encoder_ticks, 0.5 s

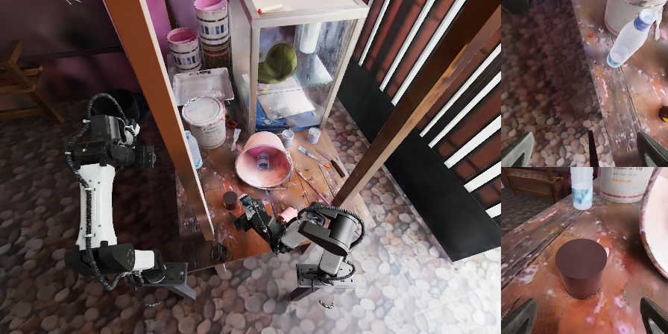R joints 61 101 24 55 20 8, 242 12 61, 72 60 -35, 64 -77 0, 94. L joints 11 77 96 -75 6 9, 305 348 306, 56 -1 -83, -1 -100 0, 93. Camera -172 -15 973, 56 -1 -83, 1 -100 2
2747,3197,2319,2673,2276,2136,94,2169,2926,3140,1191,2119,2153,93

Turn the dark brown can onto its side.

2747,3197,2319,2673,2276,2136,94,2182,2930,3170,1103,2128,2181,94
